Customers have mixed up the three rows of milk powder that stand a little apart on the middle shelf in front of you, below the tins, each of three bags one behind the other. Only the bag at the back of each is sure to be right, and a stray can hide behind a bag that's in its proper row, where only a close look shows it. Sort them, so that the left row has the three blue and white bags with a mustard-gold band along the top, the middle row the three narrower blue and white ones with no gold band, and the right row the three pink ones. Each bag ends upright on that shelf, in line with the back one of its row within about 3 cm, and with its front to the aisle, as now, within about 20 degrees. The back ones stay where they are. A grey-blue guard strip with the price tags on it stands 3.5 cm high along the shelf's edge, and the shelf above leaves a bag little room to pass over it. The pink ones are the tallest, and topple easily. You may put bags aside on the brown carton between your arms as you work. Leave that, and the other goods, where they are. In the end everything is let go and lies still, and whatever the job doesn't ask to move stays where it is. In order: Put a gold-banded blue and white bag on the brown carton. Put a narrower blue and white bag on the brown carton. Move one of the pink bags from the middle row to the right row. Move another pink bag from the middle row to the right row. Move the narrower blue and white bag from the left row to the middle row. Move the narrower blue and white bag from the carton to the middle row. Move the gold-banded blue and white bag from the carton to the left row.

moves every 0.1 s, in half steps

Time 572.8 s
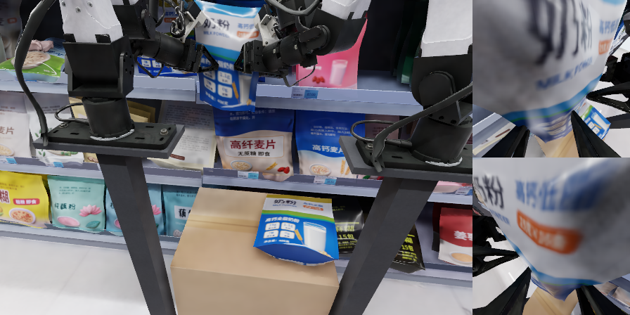C534 R505544420447538576585520549060 L485543422572538558565490425054

R478320501580482502500 L548370496561518481500
R480338501574482501500 L548394502551516484500
R467386515554478502500 L545432518533516487500
R455428530536474502500 L542466534518514491500
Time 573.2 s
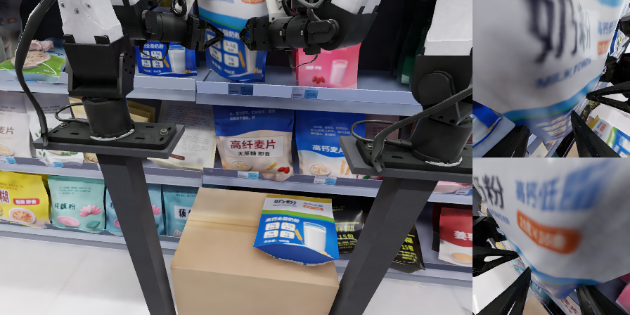C534 R508529425449517584586501551060 L488528428575516565564510424054

R449448520524474505500 L537486524506514494500
R442442507522472507500 L530478511508512496500
R442436491520474507500 L530470495508514496500
R441436489520474509500 L530470495508514496500
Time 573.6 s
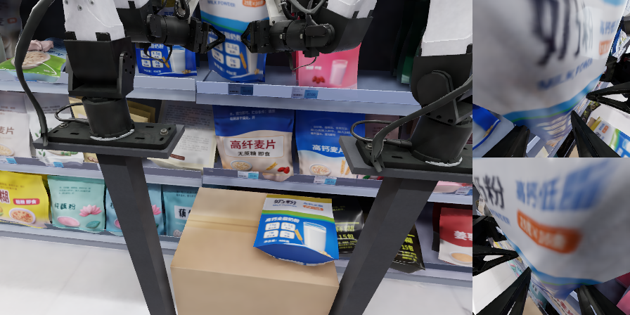C534 R509530428449516584585500552060 L488530431574516565565509424054

R441436489520474509500 L530470495508514496500
R441436489518474509500 L530470493508514496500
R441436489518474509500 L530470493508514496500
R441436489518474509500 L530470493508514496500
R438446501518472509500 L538484502506518494500
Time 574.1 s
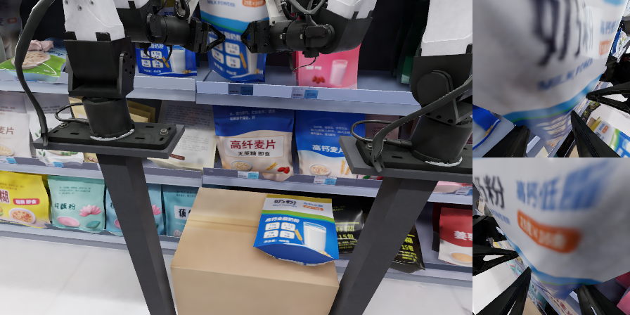C534 R509530429449516584585499552060 L488530431574516565565509424054

R433456513518470507500 L545496512504520492500
R429464525508468508500 L555506522492524490500
R423466527500464508500 L561508519482528491500
R419450530498462510500 L569494517482532491500
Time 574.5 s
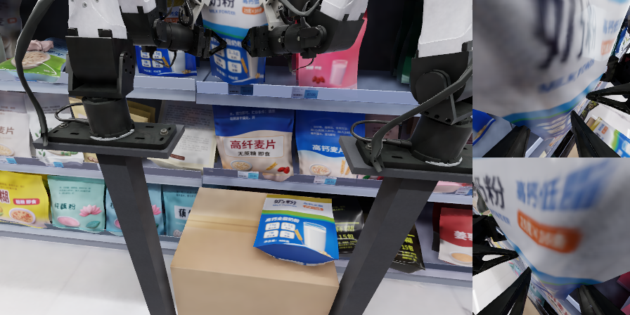C534 R509535436449522583585501552060 L489536438574521564565501424054

R413440528501460514500 L575482513484534491500
R411430532509460514500 L579472517492536490500
R409426534515460513500 L583466520500536490500
R409426534519460513500 L587466522503536488500
